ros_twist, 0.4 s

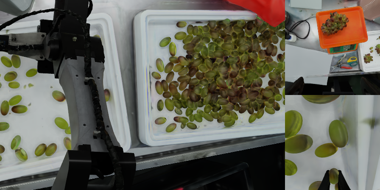R 448 -270 27, 12 -1 -99, 99 -9 12, 15. L 275 254 385, 47 -1 -88, 0 -100 2, 93. Camera 377 -51 1054, -4 -38 -92, -4 -92 39

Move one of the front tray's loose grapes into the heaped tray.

right_twist: {linear: {x: 0.000, y: 0.000, z: 0.000}, angular: {x: 0.00, y: 0.01, z: 0.00}}
right_gripper: {position: 0.014}
left_twist: {linear: {x: 0.000, y: 0.000, z: 0.000}, angular: {x: 0.00, y: 0.00, z: 0.00}}
left_gripper: {position: 0.093}
